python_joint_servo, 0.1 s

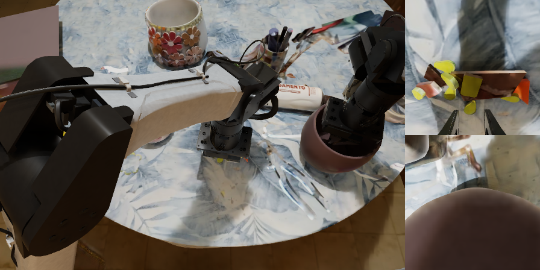R joints -2 102 70 -58 0 19, 310 -261 57, -2 0 -100, -36 -93 0, 7. L joints -44 121 88 -58 0 -34, 281 -22 23, -1 1 -100, -17 -99 -1, 28. Camera 54 6 556, 46 3 -89, 3 -100 -1
right.servo_j([-0.033, 1.784, 1.214, -1.017, -0.002, 0.331])
right.gripper.move(0.007)
left.servo_j([-0.771, 2.114, 1.534, -1.004, 0.002, -0.600])
left.gripper.move(0.028)

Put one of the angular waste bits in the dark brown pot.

right.gripper.move(0.000)
left.servo_j([-0.772, 2.121, 1.517, -0.990, 0.002, -0.601])
